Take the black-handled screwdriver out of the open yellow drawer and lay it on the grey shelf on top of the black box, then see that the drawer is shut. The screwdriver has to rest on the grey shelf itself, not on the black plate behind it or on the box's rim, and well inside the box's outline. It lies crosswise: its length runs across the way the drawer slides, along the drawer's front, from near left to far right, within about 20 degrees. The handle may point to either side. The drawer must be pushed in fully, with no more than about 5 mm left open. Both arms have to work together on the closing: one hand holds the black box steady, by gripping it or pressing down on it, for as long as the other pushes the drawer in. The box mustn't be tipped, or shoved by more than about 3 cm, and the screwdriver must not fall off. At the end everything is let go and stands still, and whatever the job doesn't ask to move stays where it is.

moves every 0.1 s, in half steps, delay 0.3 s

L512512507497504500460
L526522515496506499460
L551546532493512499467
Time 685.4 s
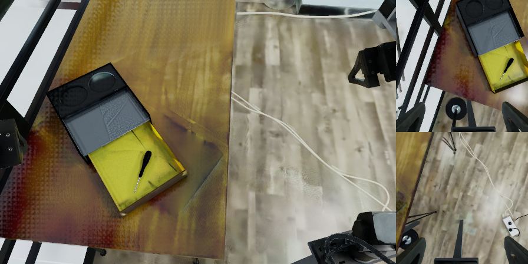C560 R581609346488590542597503523094 L410607303488588545597501523094

L568564546490514500487
L579576554489516501493
L579580562489516501500
L578584566490514503500
L577588568490514503500
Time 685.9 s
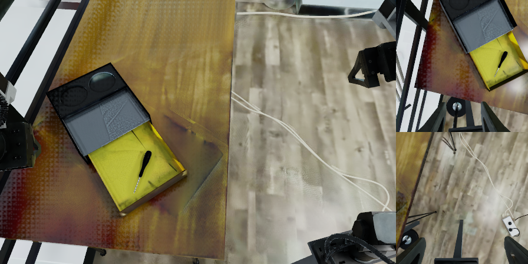C560 R581609346488590542597503523094 L423617308495592540600501510043

L578588566490514503500
L578590566490514503500
L576594565492516501500
L576598562492516501500
L571602558490518500500
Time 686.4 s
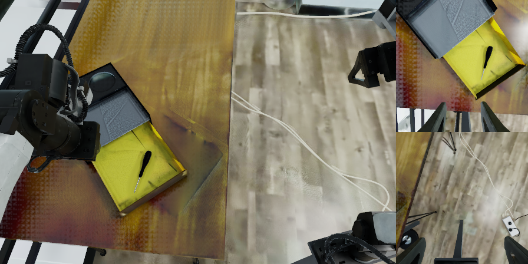C560 R581609346488590542597503523094 L441635319500595530600502493043

L571606555489518501500
L558604543490518500500
L547600534490518500500
L528574522494514498500
L519558512496512499500
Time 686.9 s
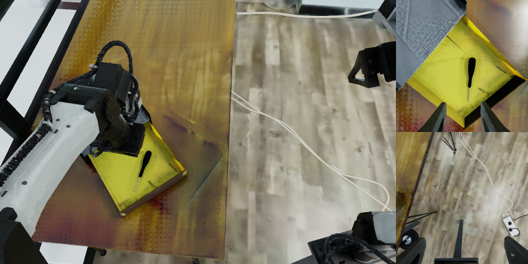C560 R581609346488590542597503523094 L456657329503598520598502479043

L513534503497510498500
L511520499497508498500
L509512495497508498500
L509514492494506498500
L507514488494506498500
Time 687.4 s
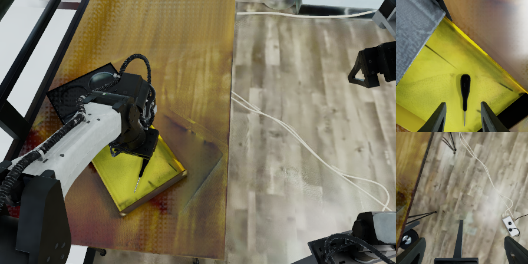C560 R581609346488590542597503523094 L459666333503598519597502475043

L507514488493506499500
L507512488493506499500
L505508491494504498500
L502504494
L499500494
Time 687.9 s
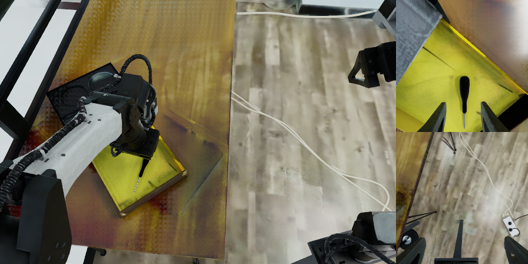C560 R581609346488590542597503523094 L460668333504598519596501473043

L497500495
L497500495
L497500498
L497508498502498501500
L495516496503498500500
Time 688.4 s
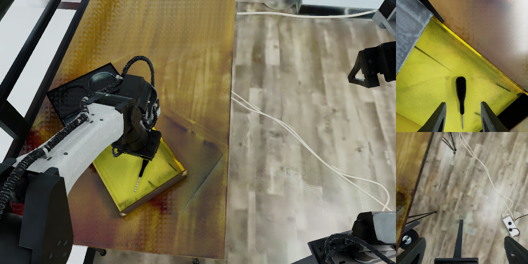C560 R581609346488590542597503523094 L460668333505598518596500471043

L494532495506496499500
L495536503510496497500
L497532513515496497500
L498524522518494496500
L500518526518494496500
L499512527515494497500
L499508527514494498500
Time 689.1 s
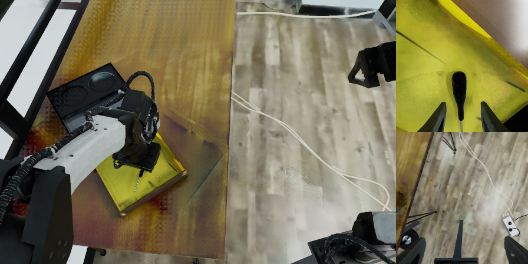C560 R581609346488590542597503523094 L459677328504599515596500471043

L499510524511494499500
L498512519508494499500
L496514515507494498500
L498514516507494498460
L498512516507496498460
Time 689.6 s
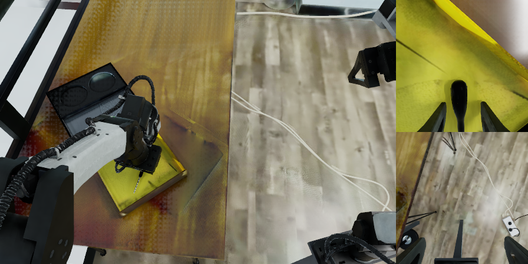C560 R581609346488590542597503523094 L459679329505598519596500471042

L501512511504496498481
L501512508504496498487
L501514508504496498487
L501512508504496498487
L501496508
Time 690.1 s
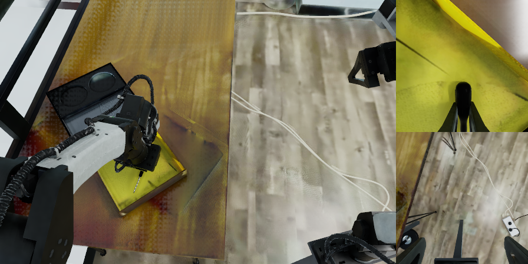C560 R581609346488590542597503523094 L459679330505598520596501472014

L501480508
L496446518504500498490
L490412525504506498490
L474386553506524499490
L456378572509542502490
L442400581506556502490
L438434576498566506490
L436464572494572508490
L439472572495574506490
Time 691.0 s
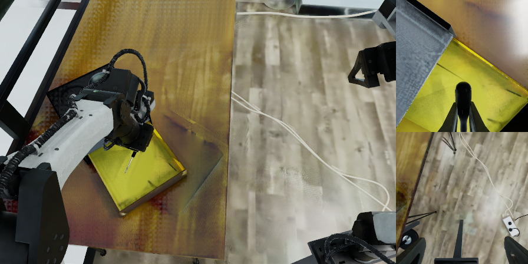C560 R581609346488590542597503523094 L453662343509596526592503460014

L445480567496572505490
L450486560498568503490
L468500531496550502490
L482508506494534501490
L497502485493520499490
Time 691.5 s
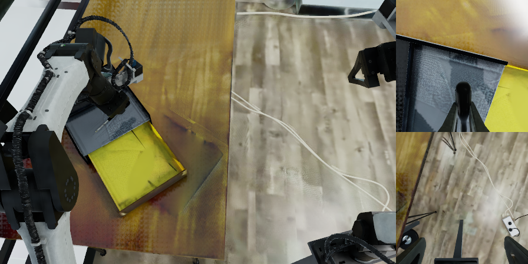C560 R581609346488590542597503523094 L439660364513597522570507429014

L502486491497512498490
L501478498501506498490
L500478500
L500482497
L500482497
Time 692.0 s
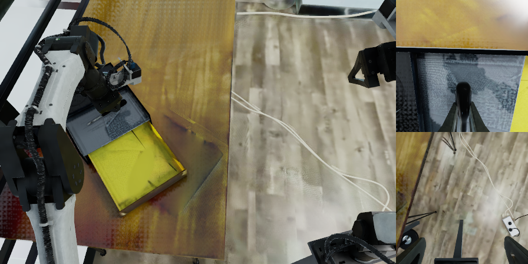C560 R581609346488590542597503523094 L437663365515597517559505420014

L500482500
L499486502
L498494499
L497502498
hold
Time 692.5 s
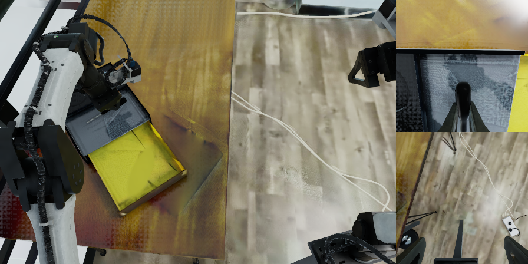C560 R581609346488590542597503523094 L438661365516597518559505419014

hold
hold
hold
hold
L500510497
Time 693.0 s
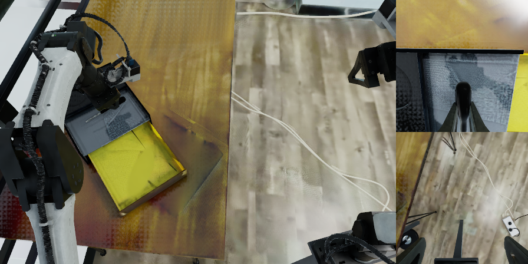C560 R581609346488590542597503523094 L437661365516597518559505419014

L498518496
L497528495
L496524499
L494514511510500500490
L495500516513500500490
L496500518512500501490
L496504518512500501490
L496504518512500501490
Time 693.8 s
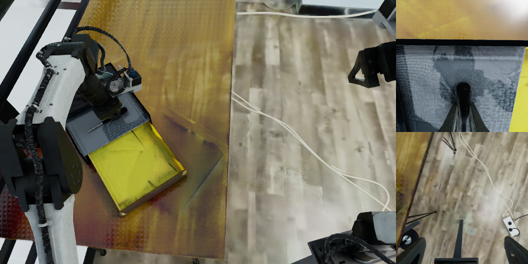C560 R581609346488590542597503523094 L437668361517598512559499419014

L496504518510500503490
R487504495500498500460 L496504518510500503521
R473508489502496501460 L496504518509500502521
R444518477502492501460 L495504519510500503516
R420518466506488502460 L495504516509500505500
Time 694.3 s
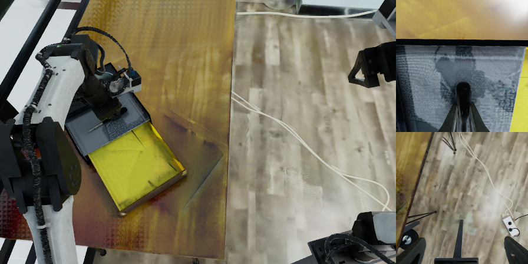C560 R581609346488590542597503523074 L437668361517598513559500419017

R400518455512486501464 L492488514508500503500
R394518453515490504484 L489470514506500502500
R392526453515492504500 L472444526509496505500
R394530460515494507500 L454422536512492507500
R397534463515496507500 L433432537516482512500
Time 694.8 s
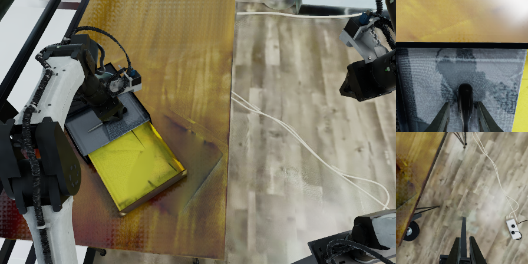C560 R564617338482591537593503537007 L437668362517597515559502419033

R397534466517498508500 L421454530516474515500
R395534466517498511500 L410484531516466518475
R393534468517496511500 L403488546524460521475
R394540470516496512500 L403500559533458523488
R391548471514496511500 L405502563537458524500
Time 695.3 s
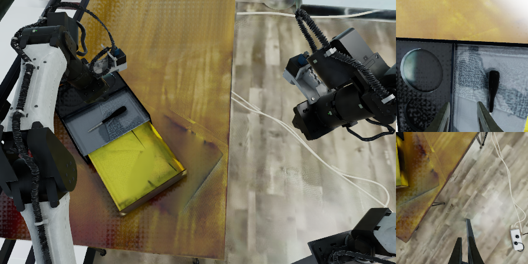C560 R541628326476590536586502551007 L426656370511595528565514425021

R388560471513494510500 L427494557537466521500
R387560470513494510500 L447470555536476518500
R387560470514492511500 L463472544530482513500
R384562470513492513500 L473478532523486510500
R385568471513490513500 L477484523517488508500
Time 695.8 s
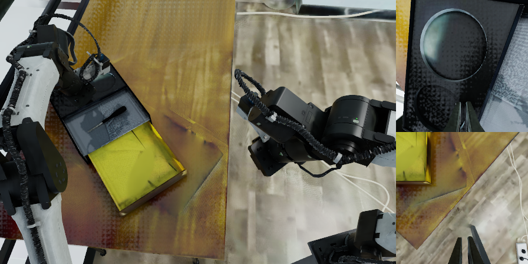C560 R520640315470588537579501561007 L413665376497593537575527439008

R387570473513490513500 L481490518514490508500
R387572475513488513500 L482494514511490506500
R389574477512488514500 L481500511509490505500
R394572483510488513500 L482502506508490506500
R399570490510486513500 L485506503506490505500
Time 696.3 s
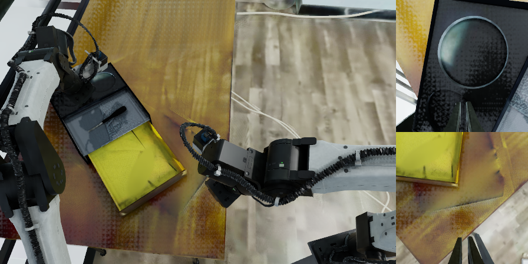C560 R500657307465586536571500570007 L412665379495590543575532442008

R411558497511486511500 L484512498503490505500
R415544502510486513500 L487516495503490505500
R428520505510488513500 L487524490502490504500
R435504505509490515500 L487532485500490503500
R450490502507492513500 L489542479498490503500
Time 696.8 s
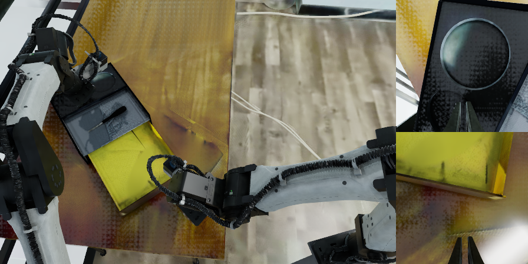C560 R486675305462586535566499575007 L412664379494588546575535443008

R464486500505494509500 L491554470495490503500
R473488499505496507500 L491562465493490502500
R476490499503496505500 L492570461489490501500
R477492497503496505500 L492570461484490500500
R478492498503496505500 L492568461480490500500
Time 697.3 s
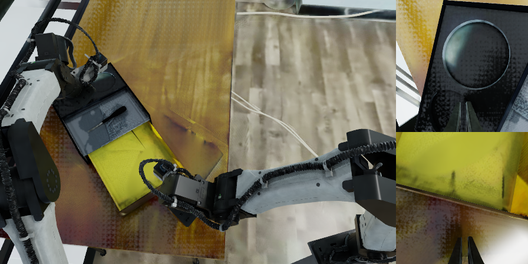C560 R481676305457583535564500577007 L412664379493584553574540446007

R481492498 L492568461478490498500
R490496497 L492570461478490498500
R494498498 L492570461477490500500
L492570461477490500500
L492570461477490500500
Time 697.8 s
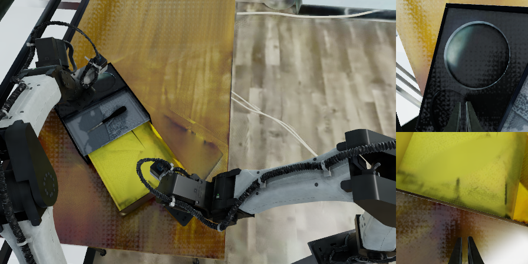C560 R478675305455582536562501578007 L412664379493583556574542448007

L494570459476490499500
L494570459476490499500
R498502503 L494570459476490499500
R492502507 L492570461477490500500
R482502514 L492568461477490500500
R472502519501498498500 L492570461477490500500
R469502534 L492570461477490500500
R471504546 L492570461477490500500
